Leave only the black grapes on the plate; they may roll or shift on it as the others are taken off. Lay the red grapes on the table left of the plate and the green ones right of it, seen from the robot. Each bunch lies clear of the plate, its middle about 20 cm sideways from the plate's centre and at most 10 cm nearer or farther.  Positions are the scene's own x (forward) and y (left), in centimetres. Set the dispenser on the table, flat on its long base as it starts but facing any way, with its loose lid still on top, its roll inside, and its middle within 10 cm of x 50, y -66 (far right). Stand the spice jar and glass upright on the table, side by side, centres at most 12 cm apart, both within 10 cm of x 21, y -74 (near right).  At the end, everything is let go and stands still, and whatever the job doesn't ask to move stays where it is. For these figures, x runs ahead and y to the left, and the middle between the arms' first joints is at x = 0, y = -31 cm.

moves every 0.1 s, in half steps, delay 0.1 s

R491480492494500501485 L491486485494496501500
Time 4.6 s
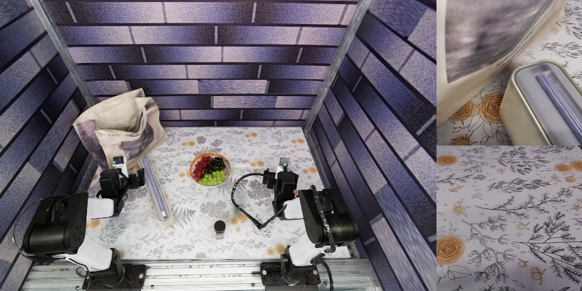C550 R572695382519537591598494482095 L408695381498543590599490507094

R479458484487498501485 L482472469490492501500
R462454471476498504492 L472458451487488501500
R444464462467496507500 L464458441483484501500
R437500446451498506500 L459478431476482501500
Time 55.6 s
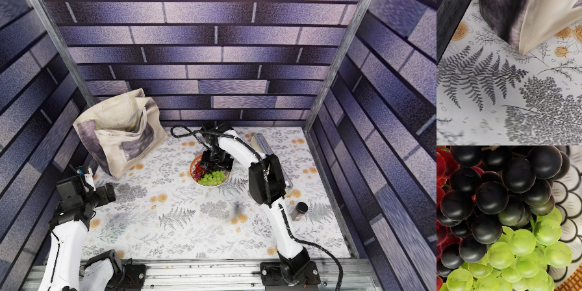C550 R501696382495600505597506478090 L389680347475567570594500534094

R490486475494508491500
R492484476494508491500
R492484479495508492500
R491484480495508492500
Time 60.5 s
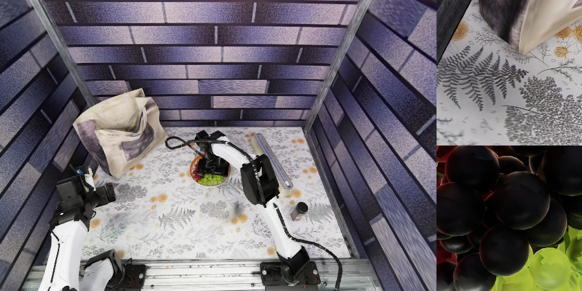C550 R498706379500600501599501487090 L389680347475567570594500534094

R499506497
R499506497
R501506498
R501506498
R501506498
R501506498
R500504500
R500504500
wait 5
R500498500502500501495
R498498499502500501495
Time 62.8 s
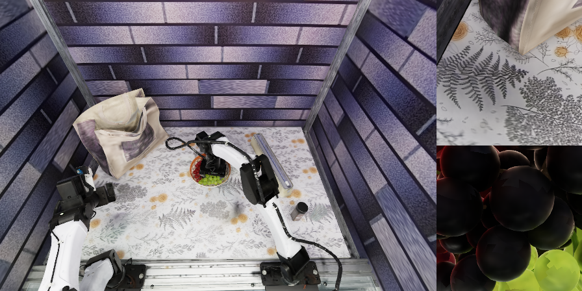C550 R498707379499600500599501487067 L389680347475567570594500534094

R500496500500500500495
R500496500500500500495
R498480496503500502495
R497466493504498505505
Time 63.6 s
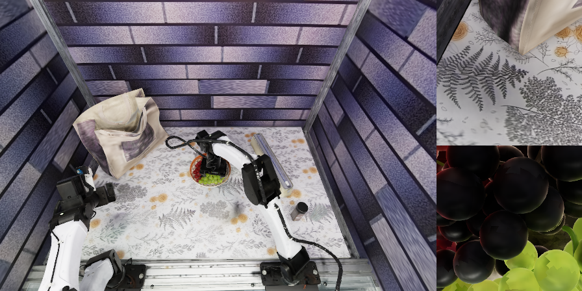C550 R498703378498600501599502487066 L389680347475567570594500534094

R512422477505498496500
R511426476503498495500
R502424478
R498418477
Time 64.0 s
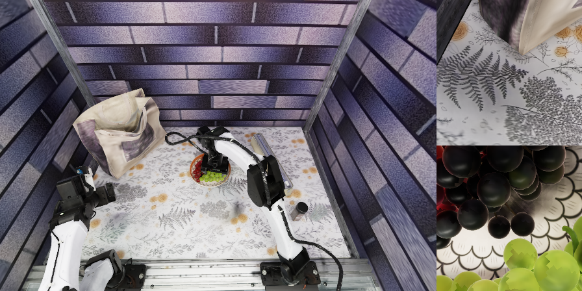C550 R500695376499600502599502488066 L389680347475567570594500534094

R499430483
R502448485
R505464489
R503472492
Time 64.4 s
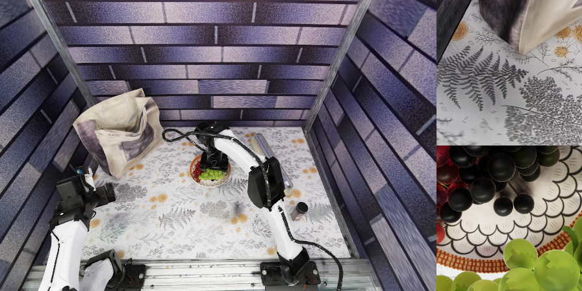C550 R499689374499600502599501489066 L389680347475567570594500534094

R500472496
R499472497506500502500
R498472499506500502500
R497478501506500502500
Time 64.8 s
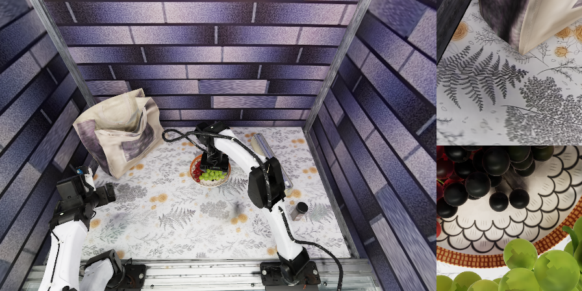C550 R499688373500600502599501489066 L389680347475567570594500534094

R497488501
hold
R500506500
R502506501
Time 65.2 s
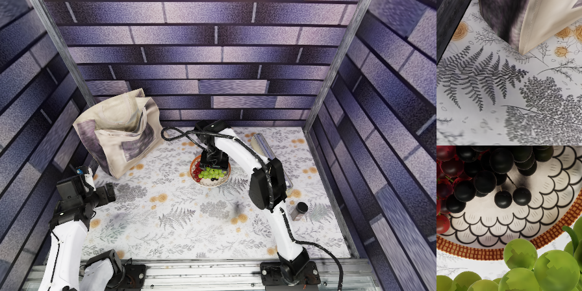C550 R499685373499600505599502489066 L389680347475567570594500534094

R502506501
R502506501
R502506501
R500506500
R500506500
R500506500
R500506500
R500506500
R500504500
R500504500
R500504500
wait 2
R524506511
R548508519
R570506528497500501500
R581492540
R579480543505500508500
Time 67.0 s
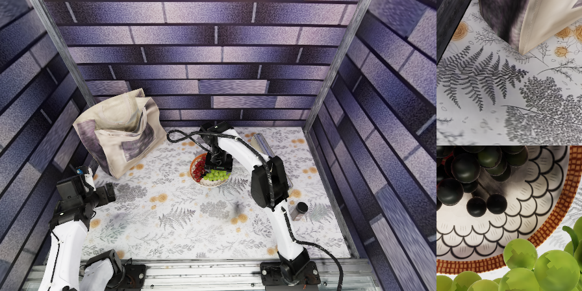C550 R506690375502600500599498487066 L389680347475567570594500534094

R573478537505496508500
R569482533503494507500
R571486534503494507500
R574488533501494506500
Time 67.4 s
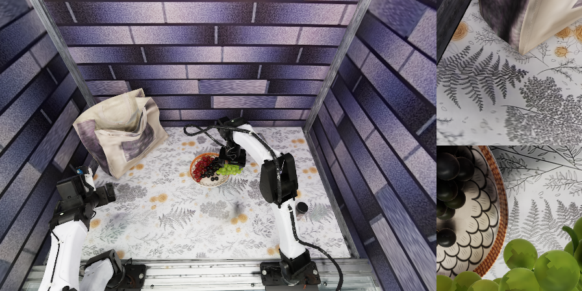C550 R520689381502600501599498485066 L389680347475567570594500534094

R574488533501494506500
R572488532503494507500
R571492534501494506500
R568508531501494506500
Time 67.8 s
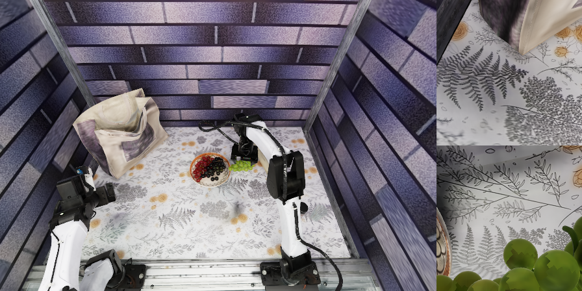C550 R533690387502600500599498485066 L389680347475567570594500534094

R563522531501494506500
R547548527501494506500
R530566519498494506500
R512560515498494506500
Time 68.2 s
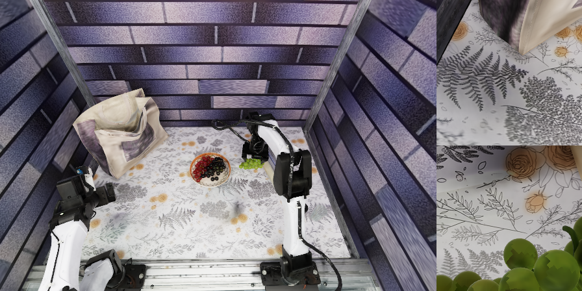C550 R544693390502600501599498484066 L389680347475567570594500534094

R502554515500494507500
R496552514501496506500
R495550508500496504500
R495548508
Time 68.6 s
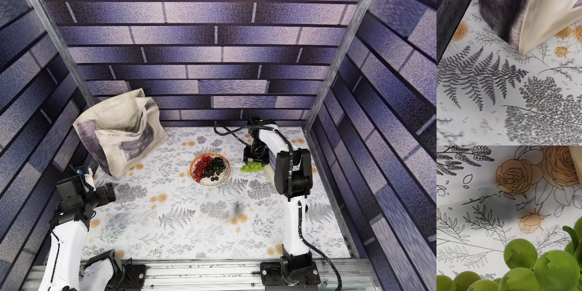C550 R546700391501600501599499486066 L389680347475567570594500534094

R496536507
R496532507
R497532505
R496534502
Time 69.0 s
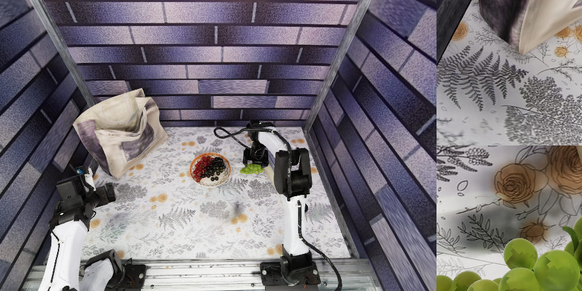C550 R546703391501600501599499487066 L389680347475567570594500534094

R497536501497498505500
R497536501497498505500
R496530502
R496526502
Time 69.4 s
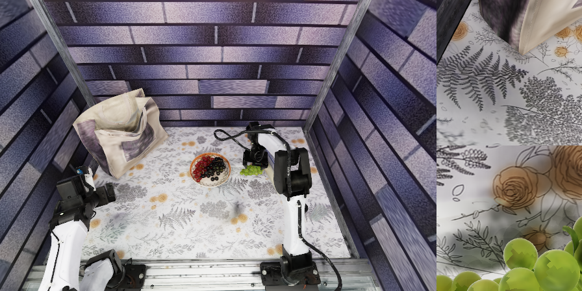C550 R546706391501600501599499487066 L389680347475567570594500534094

R496520502
R496518500497500505500
R496518500495500504500
R496518500495500504500
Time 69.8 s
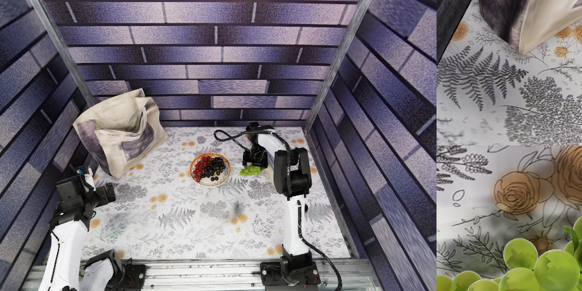C550 R546707392501600502599499487066 L389680347475567570594500534094

R497514498
R499506502
hold
hold
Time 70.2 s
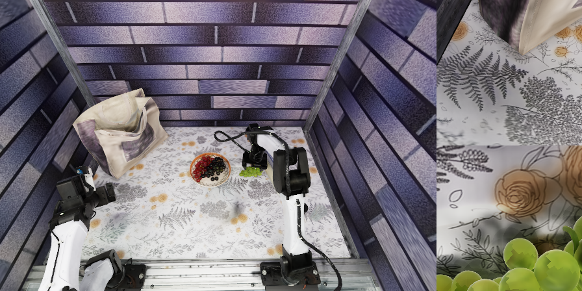C550 R545709391500600499599500487066 L389680347475567570594500534094

hold
hold
hold
hold
R499500502500500500528
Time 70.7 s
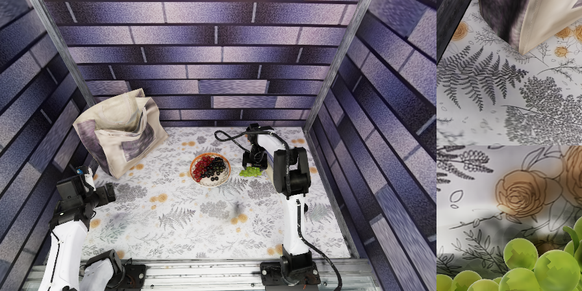C550 R545709391499600499599500487066 L389680347475567570594500534094

R499500502500500500528
R500498500500500500517
R501492503
R499462502
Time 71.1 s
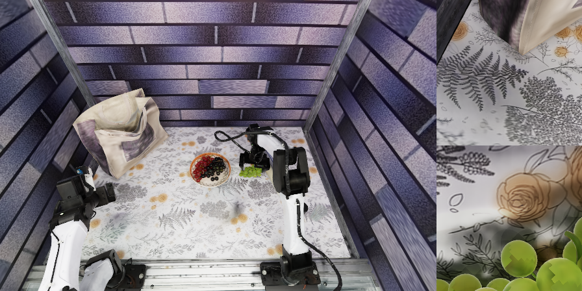C550 R545710391499600499599501487093 L389680347475567570594500534094

R499436502504498500500
R486416500506492502500
R474408493509486501500
R450414489515474502500
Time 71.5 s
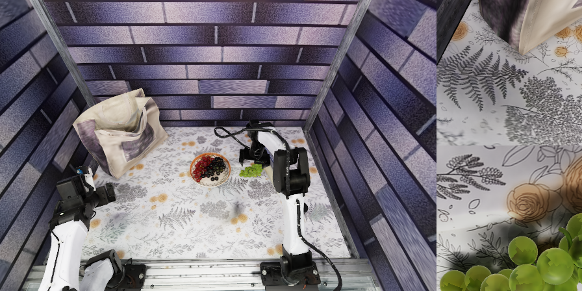C550 R544704394498600502599502488093 L389680347475567570594500534094

R430422491521464504500
R411442495527456506500
R406462499529454507500
R408478503532456506500
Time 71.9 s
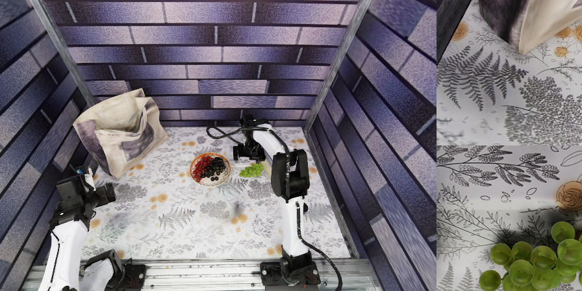C550 R535696394496599510600504505093 L389680347475567570594500534094

R410482511533456507500
R407480516537454509500
R403472521540454511500
R403470521540454511500
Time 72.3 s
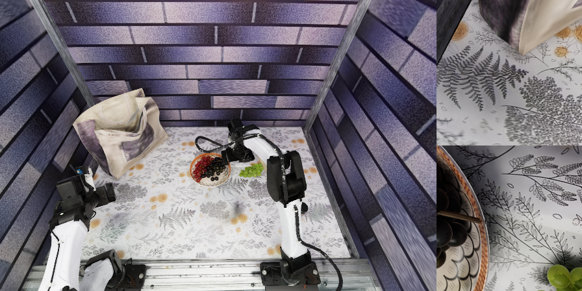C550 R522698394490598519596504528093 L389680347475567570594500534094

R401468522542454513500
R427466517533466512500
R434466515531468511500
R438464515529472511500
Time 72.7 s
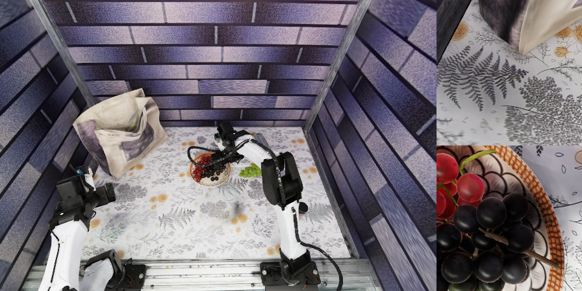C550 R509699396482594529588503547093 L389680347475567570594500534094

R438466512529472511500
R446466506522478510500
R453470503521480508500
R459472505519482507500
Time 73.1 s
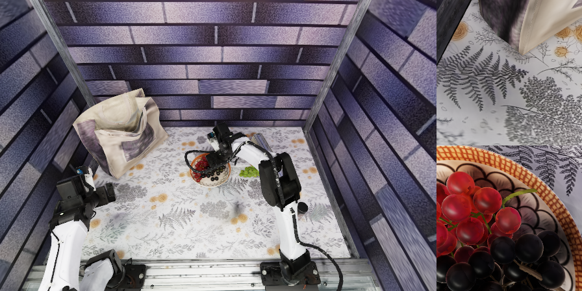C550 R503698398476591534582500557093 L389680347475567570594500534094

R461474501517482506500
R462476500515484507500
R463478498515486507500
R465482499513486506500
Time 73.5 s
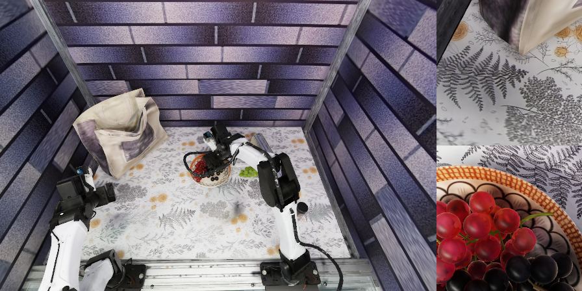C550 R499697399472588537578498563093 L389680347475567570594500534094

R466484497513486506500
R469484497510488506500
R474488495508492505500
R480490494507494504500
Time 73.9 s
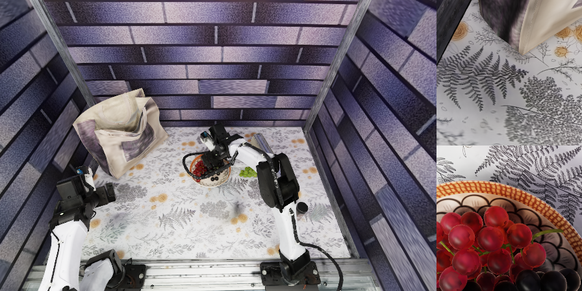C550 R496696399469587539575497566093 L389680347475567570594500534094

R484490495505496503500
R485492493505496503500
R487492494504496505500
R487492494504496505500
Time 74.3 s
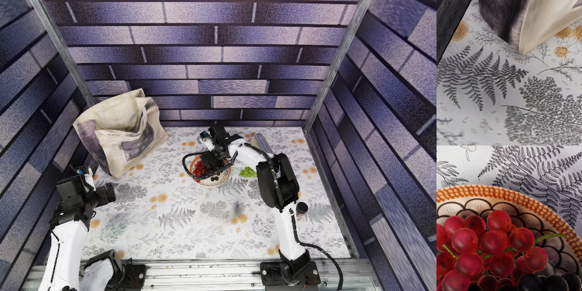C550 R495696399469586540574496567093 L389680347475567570594500534094

R487490494
R489486498
R494484501
R499484502
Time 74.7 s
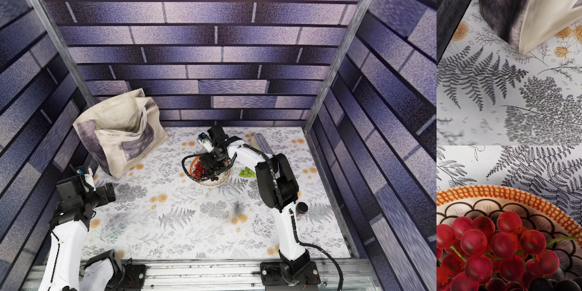C550 R494697398467586539573497568093 L389680347475567570594500534094

R502486501
R502488501
R502496501
hold
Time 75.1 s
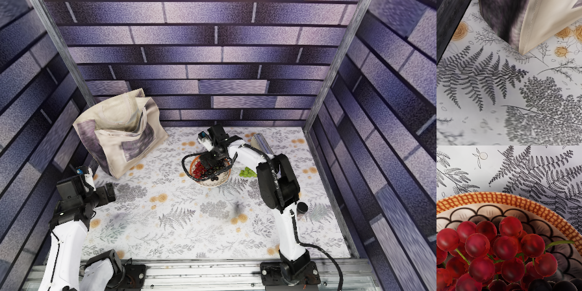C550 R493695399466585541573497568093 L389680347475567570594500534094

R503504499
R503504499
R503504499
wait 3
R492506509487502491483
R483510520475502484483
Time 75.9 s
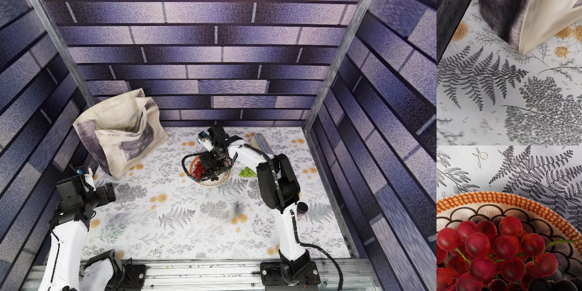C550 R494695398466585540573497568090 L389680347475567570594500534094

R476528527474502481491
R485564509472502480500
R502594482469502478500
R503588481472502480500
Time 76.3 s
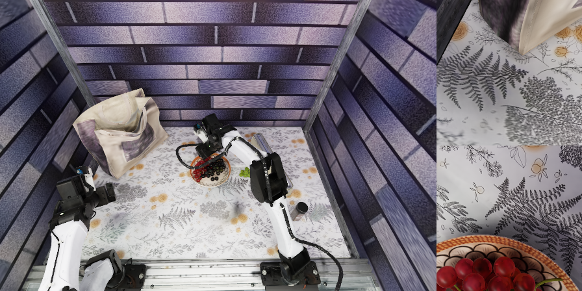C550 R489693406468588537573498569077 L389680347475567570594500534094

R502566489483502486500
R500550496489504491500
R499544497491504492500
R496546500493504493500
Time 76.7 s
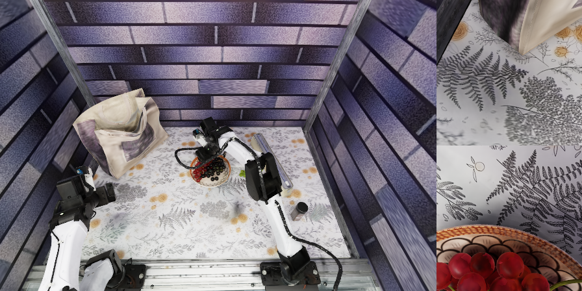C550 R489699405472591530573500569077 L389680347475567570594500534094

R496550500493502493500
R496552500493502493500
R497546501494502494500
R497540501494502494500
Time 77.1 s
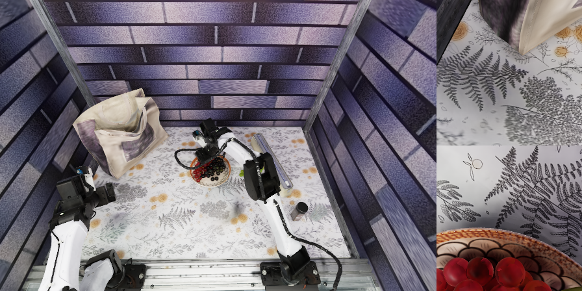C550 R488702405473592529573500569077 L389680347475567570594500534094

R494532501496502495500
R494528501498502496500
R496528500496502495500
R496530500496502495500
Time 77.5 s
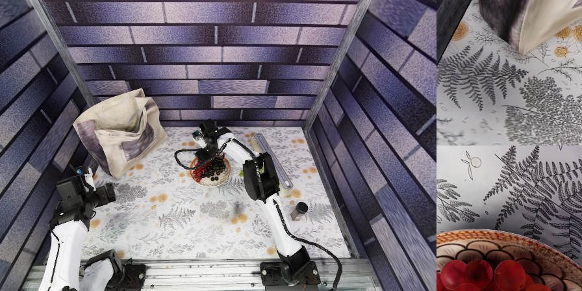C550 R488703405473592529573500569077 L389680347475567570594500534094

R497526501496502495500
R501518498
R504506498
R506498499
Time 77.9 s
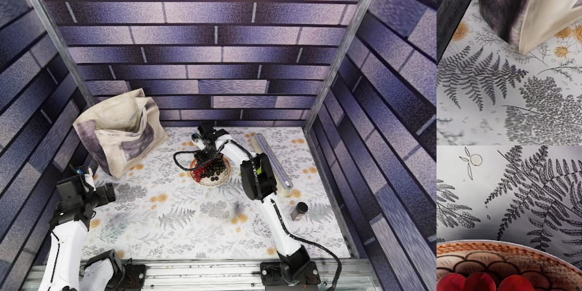C550 R487707405474593527573501568077 L389680347475567570594500534094

R503496499
R503496499
R501496498
hold
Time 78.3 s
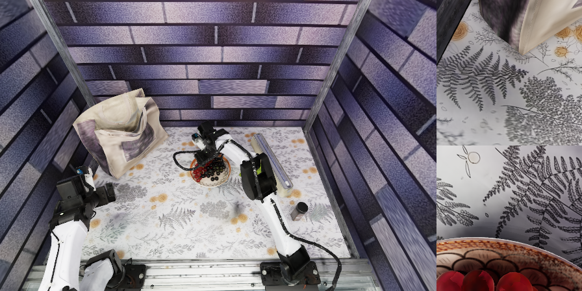C550 R487707405475593527573500568077 L389680347475567570594500534094

hold
R501500498500500500495
R501500498500500500495
R501500498500500500490
R501500498500500500490
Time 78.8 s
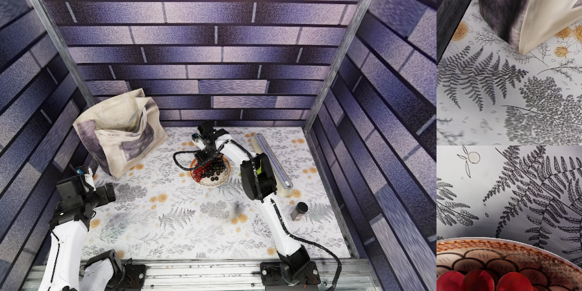C550 R487707405475593527573500568071 L389680347475567570594500534094

R501500498500500500490
R501500498500500500490
R500498500502500501490
R499496502502500501490
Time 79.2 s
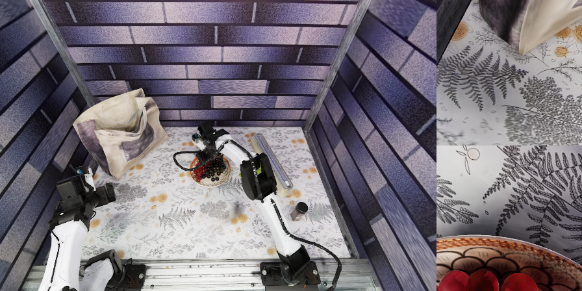C550 R488707404475593527573500568056 L389680347475567570594500534094

R499494502502500501490
R500494500502500501490
R500494500502500501490
R500494500502500501495
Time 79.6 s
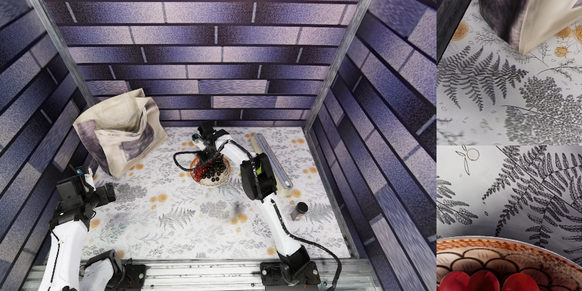C550 R488707405475593527573500568051 L389680347475567570594500534094

R499494502500500500495
R500490504511502509495
R502484508520504517505
R501478513530506527500
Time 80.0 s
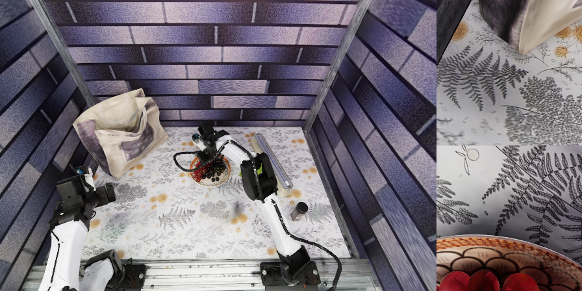C550 R488707404474592529574500568051 L389680347475567570594500534094

R498472525539506532500
R491468537545508538500
R486466541545506541500
R479458544546504544500
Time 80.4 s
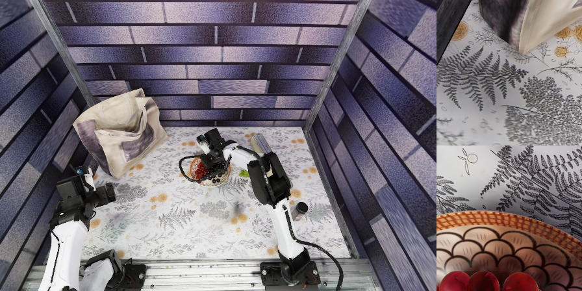C550 R490706402465583542576499565051 L389680347475567570594500534094

R475446546547502545500
R465430544544496542500
R458414540542492539500
R462398537534492532500
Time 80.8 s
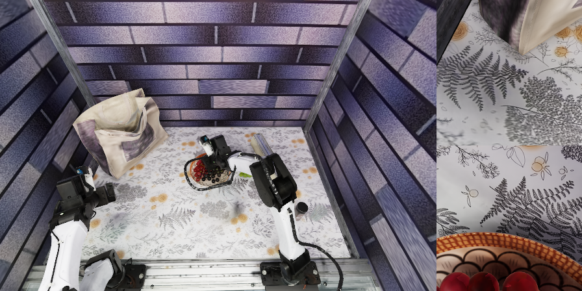C550 R488703405454569556577500564051 L389680347475567570594500534094

R467388533527494524500
R475380532520496520500
R478378531518496516500
R484400525513498513500
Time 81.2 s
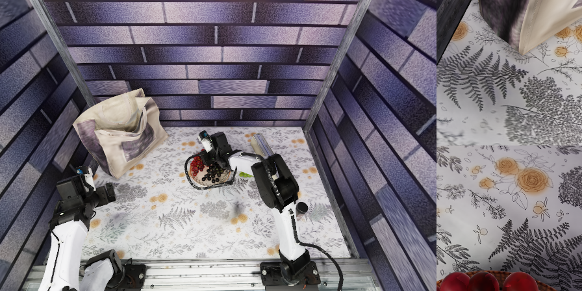C550 R485694408448560560576500565051 L389680347475567570594500534094

R489430517510498511500
R494458510505498508500
R494470510503498507500
R492468512506498506500
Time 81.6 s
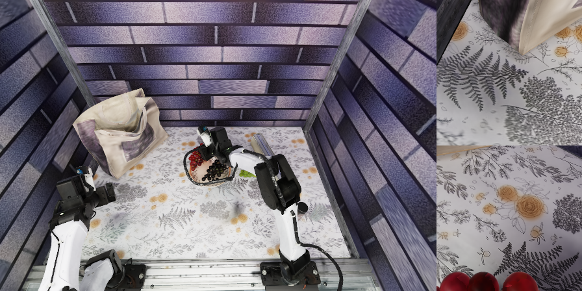C550 R484688409447558562576500565051 L389680347475567570594500534094

R493466515507498507500
R492468512507498507500
R495476508506498506500
R494484506504498505500
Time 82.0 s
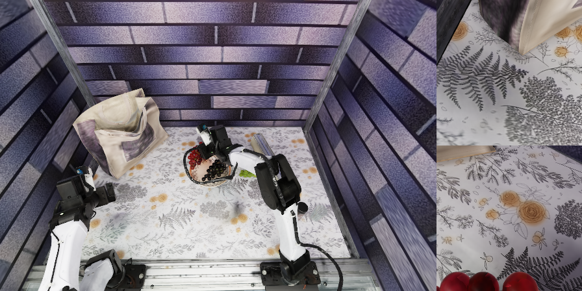C550 R483686410445557561575501566051 L389680347475567570594500534094

R497486505
R497488505
R500492504
R502494504
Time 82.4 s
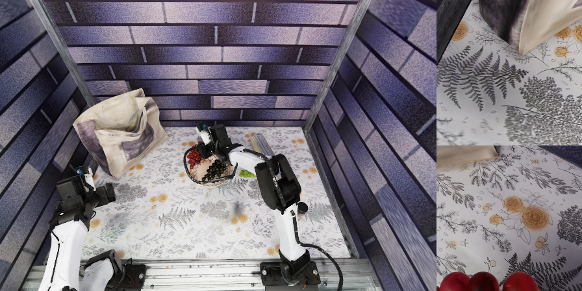C550 R482684410444555561574502567051 L389680347475567570594500534094

R501496503
hold
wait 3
R493484493497496493500
R481468485493492488500
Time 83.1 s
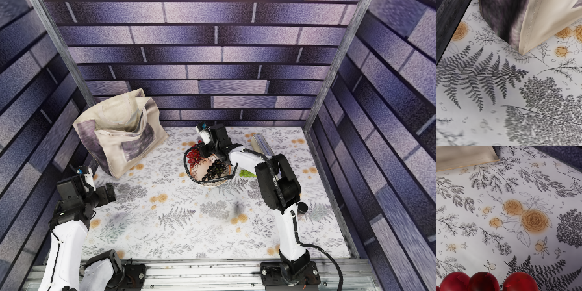C550 R482684410444555562574502567051 L389680347475567570594500534094

R460478470489488484500
R448508452486488481500
R433546431480484475500
R430572424476484470500
